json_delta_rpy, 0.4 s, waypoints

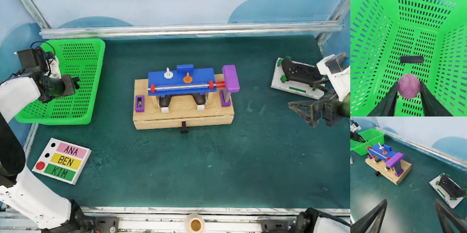R 306 -292 241, 64 51 -58, 62 -79 0, 91. L 453 436 81, 56 15 -82, 26 -96 1, 40. Camera 2 6 708, 47 5 -88, 2 -100 -5

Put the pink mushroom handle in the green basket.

{"right": {"rotation": {"roll": 0.0, "pitch": 0.1, "yaw": 0.0}}, "left": {"position": {"x": -4.4, "y": 3.7, "z": -24.1}, "rotation": {"roll": 0.0, "pitch": 0.3, "yaw": 1.2}, "grip": 0.39}}
